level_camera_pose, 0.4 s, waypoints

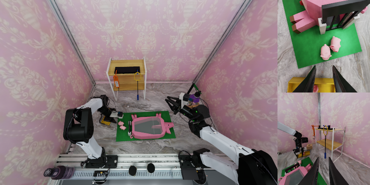R 190 506 359, -78 -12 61, 62 1 79, 25. L -185 739 321, 44 89 -12, -20 -4 -98, 41. Camera 797, 0 77 63, 100 0 0
R547626340422488561562501579025 L454685330544589488480496402041

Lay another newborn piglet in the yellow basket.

L457683329549587489482498402042
